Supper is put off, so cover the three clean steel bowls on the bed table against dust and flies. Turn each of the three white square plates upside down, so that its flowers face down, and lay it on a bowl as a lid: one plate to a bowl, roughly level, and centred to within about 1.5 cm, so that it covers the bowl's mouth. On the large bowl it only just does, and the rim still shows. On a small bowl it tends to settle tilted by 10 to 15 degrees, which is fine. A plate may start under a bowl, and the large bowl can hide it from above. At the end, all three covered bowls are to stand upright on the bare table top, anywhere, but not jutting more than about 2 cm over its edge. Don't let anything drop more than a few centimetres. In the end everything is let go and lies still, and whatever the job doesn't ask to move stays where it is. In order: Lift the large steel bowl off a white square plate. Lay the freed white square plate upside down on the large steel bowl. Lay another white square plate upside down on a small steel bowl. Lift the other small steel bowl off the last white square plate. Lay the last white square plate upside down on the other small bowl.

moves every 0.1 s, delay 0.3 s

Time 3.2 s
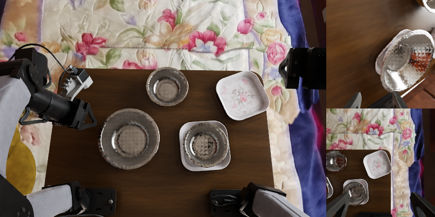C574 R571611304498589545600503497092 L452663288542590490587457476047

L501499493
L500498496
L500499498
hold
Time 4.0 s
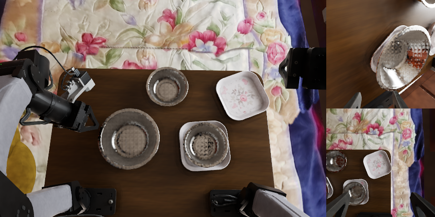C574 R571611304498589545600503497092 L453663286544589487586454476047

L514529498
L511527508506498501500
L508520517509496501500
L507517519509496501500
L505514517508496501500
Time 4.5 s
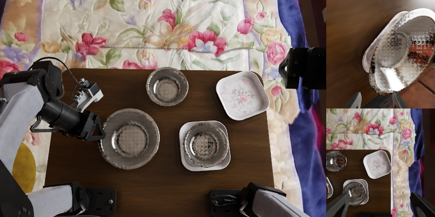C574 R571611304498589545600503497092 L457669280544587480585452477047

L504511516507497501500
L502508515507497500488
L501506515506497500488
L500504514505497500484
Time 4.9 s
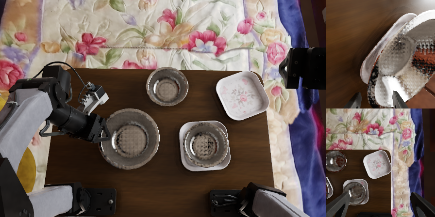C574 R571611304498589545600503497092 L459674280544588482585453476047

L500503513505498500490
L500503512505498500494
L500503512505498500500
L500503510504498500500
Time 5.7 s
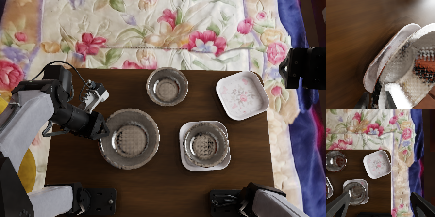C574 R571611304498589545600503497092 L460675283544589488586454475025

hold
hold
hold
L498500500500500502483
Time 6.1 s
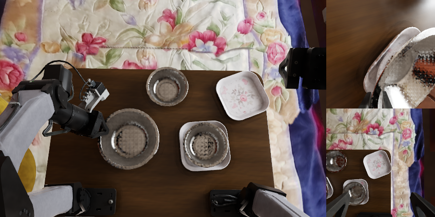C574 R571611304498589545600503497092 L460676284545589488585454476017

L498500500500500501483
L498500500500500501486
L498500500501500501486
L498500500500500501486
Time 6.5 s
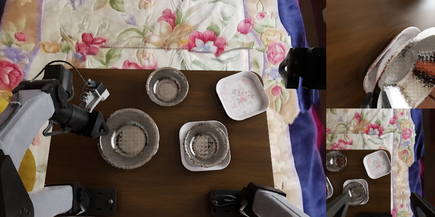C574 R571611304498589545600503497092 L460676284545589488585454476015

L498491500
L498482500
L496468507501495498490
L496454513501489494490
L491455521501485492490
L488462526499483491490
L489471526497484490490
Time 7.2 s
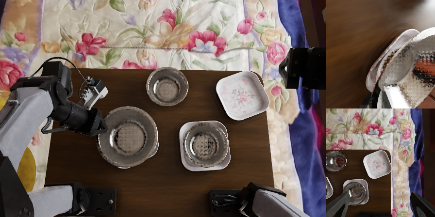C574 R571611304498589545600503497092 L459673286543590490586456476015

L486483526495485490490
L483491525495486491490
L480494525496486492490
L477500522497486494490
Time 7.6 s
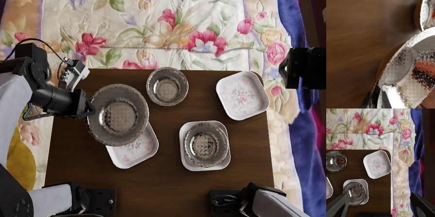C574 R571611304498589545600503497092 L452664297546589500588455489015

L478505519498486495490
L480507517499487496490
L487504516501491497490
L489504516503493499490
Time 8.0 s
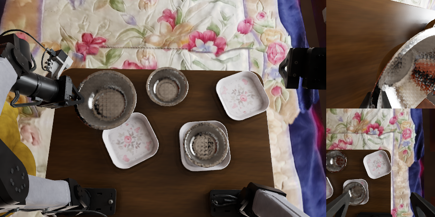C574 R571611304498589545600503497092 L443666304547588503588453504015

L490505514503493500490
L490507512503493500490
L490508509502493500490
L493508507501494500490
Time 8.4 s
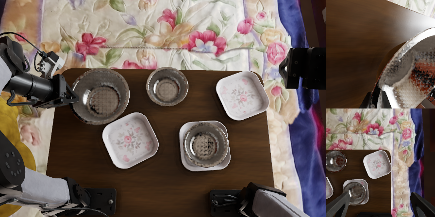C574 R571611304498589545600503497092 L438670306547588504587453513015

L496506503500496499490
L498507502500496499490
L499508501500496499490
L499510500500496499490
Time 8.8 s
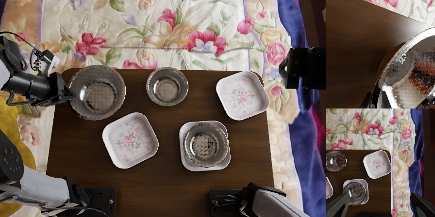C574 R571611304498589545600503497092 L435672309545589508587455517015

L499510501500496499490
L499507501500497499490
L500504502501497498490
L500502501
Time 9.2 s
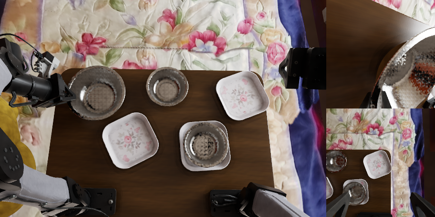C574 R571611304498589545600503497092 L435675309543590509588456520015

hold
hold
hold
hold
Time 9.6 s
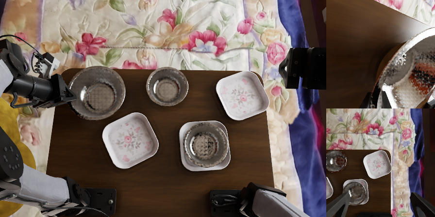C574 R571611304498589545600503497092 L435676309543590509587456521015

hold
hold
hold
hold
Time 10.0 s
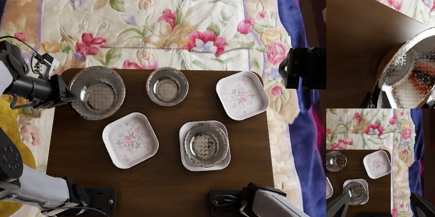C574 R571611304498589545600503497092 L435676309544589510587455521015

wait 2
L501500500499500500522
L501500500499500500522
L501500500499500500518
hold
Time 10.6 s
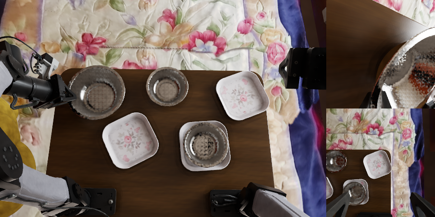C574 R571611304498589545600503497092 L435676309544589511586454522016

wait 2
L496490499
L491481498
L490476497501506504500
L491474495502512508500
L499476491502518512500
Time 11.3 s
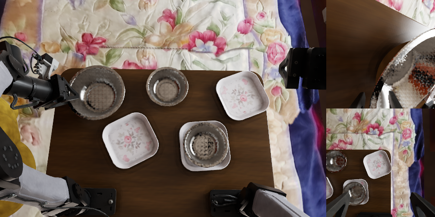C574 R571611304498589545600503497092 L434676309544589511586454523035

L504476489503521515500
L510474488504522518500
L514473489505523519500
L517476486505522520500
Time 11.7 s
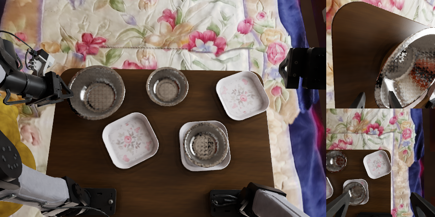C574 R571611304498589545600503497092 L432672309540591508590459516035

L519480481504521520500
L523484476503520520500
L525486473503520521500
L527488471504518521500
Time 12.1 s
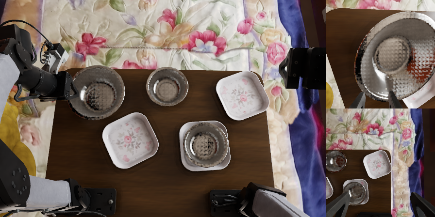C574 R571611304498589545600503497092 L438666308525597506597475493035

L526489469505516520500
L514491477504509515500
L512492477504508515500
L515494476505508516500
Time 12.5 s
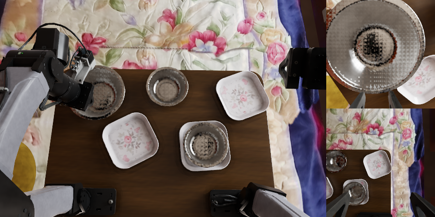C574 R571611304498589545600503497092 L450663301510599506595493469035

L515495475504508514500
L516494474506508514500
L515495473507507514500
L511496475506506513500
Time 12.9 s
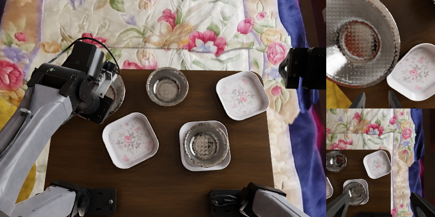C574 R571611304498589545600503497092 L459662295498600509589505455035

L512497474507506512500
L512498474508506512500
L508498477507505511500
L509498476508506511500
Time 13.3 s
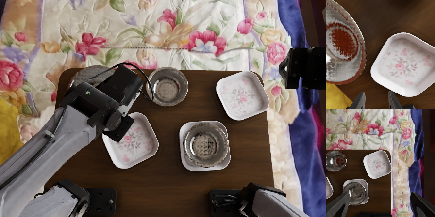C574 R571611304498589545600503497092 L469663286490599514581516444035

L509500475509506511500
L507501477508506511500
L506504475508506511500
L506506476508506512500
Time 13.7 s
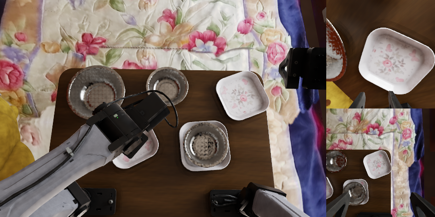C574 R571611304498589545600503497092 L476663278484597520573525436035

L505506476508507511500
L503506479509507510500
L499504485509506509500
L498504488509506508500
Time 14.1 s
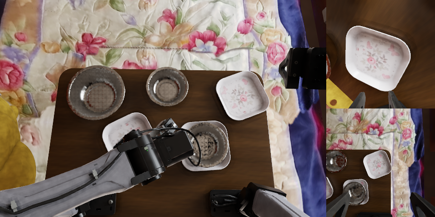C574 R571611304498589545600503497092 L483666268480594526562533429035

L496503492508506508500
L495502494508505507500
L494499499507503505500
L493500500507505505500
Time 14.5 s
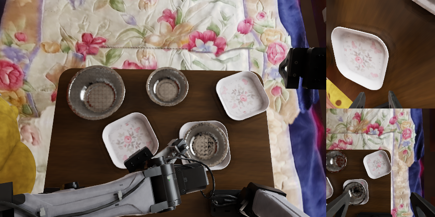C574 R571611304498589545600503497092 L487669261478592532554539425035

L493500502508506505500
L494502500508509505500
L497503501508509505500
L499503501508510504500
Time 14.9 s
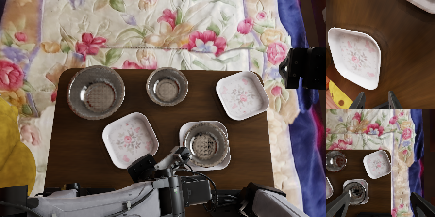C574 R571611304498589545600503497092 L488670258477591535549542424035

L500501504508508502500
L500499505507505501500
L500497507506503500500
L500497507505503500500
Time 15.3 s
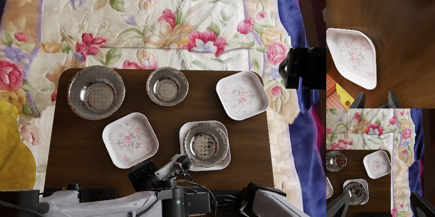C574 R571611304498589545600503497092 L487672256476588540540547421035

L500497507505503500500
L500497506505502500500
L499497505504502500500
L499498504503502500500
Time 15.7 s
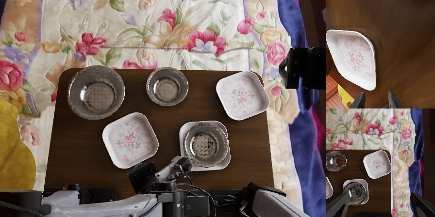C574 R571611304498589545600503497092 L488672256476588542539548421035

L499499502
hold
hold
hold
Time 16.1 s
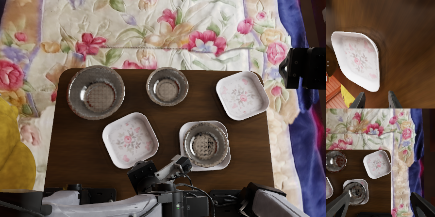C574 R571611304498589545600503497092 L487672258476586545538551423035

hold
L500510505
L499521510500499499500
L498526513
L499526515
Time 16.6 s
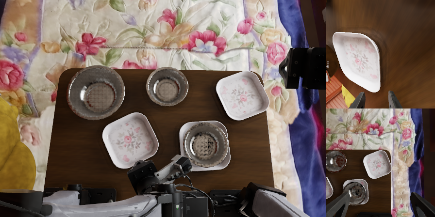C574 R571611304498589545600503497092 L487672258477586546537552423035

L501523513
L502520511
L502516508500500500488
L502513507500499500488
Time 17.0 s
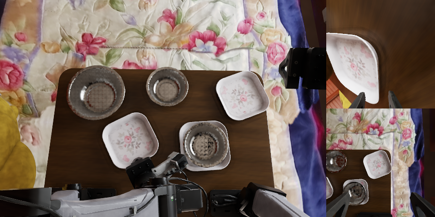C574 R571611304498589545600503497092 L485678261477586546538551423035

L500510506500499501493
L500508505
L499506503499499502492
L498505502499499502492
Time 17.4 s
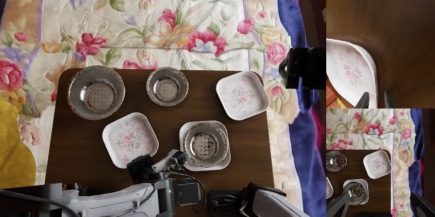C574 R571611304498589545600503497092 L486682263478586546538551423024

L497504502499499502495
L497504502
L497504501
L498503500
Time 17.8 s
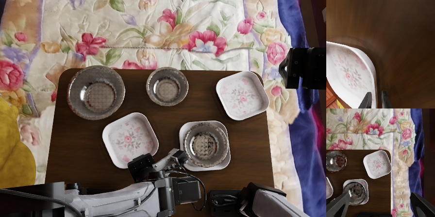C574 R571611304498589545600503497092 L486683263479586546538551423017

L499502500500499500493
L500501500500499500493
hold
hold
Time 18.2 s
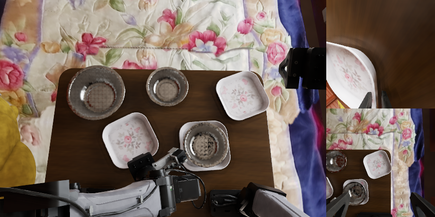C574 R571611304498589545600503497092 L486684264477586546538551423014

hold
hold
L500500499499500500491
L500500499499500500491
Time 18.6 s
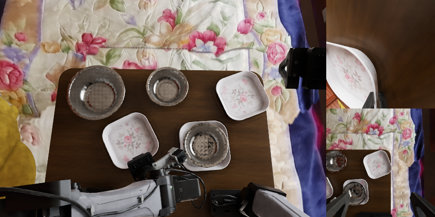C574 R571611304498589545600503497092 L485684264477586546537552423009

L501501498
L501501496
L501501496
L501495497500495493497
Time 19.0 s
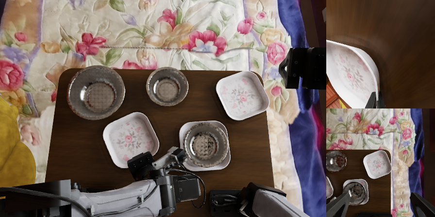C574 R571611304498589545600503497092 L485684265477585548537553424003

L501490498502491486497
L502482500504488480497
L503477501505486476497
L504473503505485475498
L502471506505485475498
L500467509506485476498
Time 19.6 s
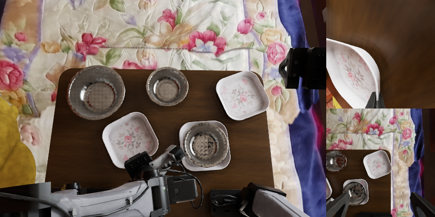C574 R571611304498589545600503497092 L486680265483586548547550427003

L498464512507486477498
L496461514507487478498
L495459516507488479498
L495456517507489478498
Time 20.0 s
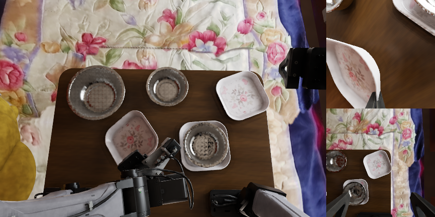C574 R571611304498589545600503497092 L488672265501587548568535436003

L498453518507490477498
L500449519506491476498
L503445520506492474498
L504443520506493474498
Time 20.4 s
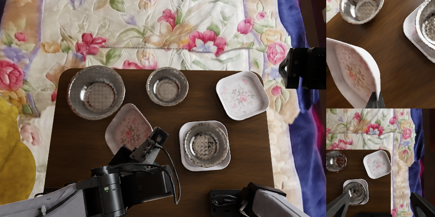C574 R571611304498589545600503497092 L488662269515584552581519445003

L505442520506495473498
L506442520506497472498
L508440521507498470498
L510438522508499469498
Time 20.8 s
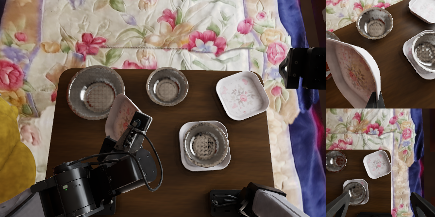C574 R571611304498589545600503497092 L486650274527579555589500455003

L512434523509500467498
L512433524510501466498
L511433524511502466498
L510434523511504465498
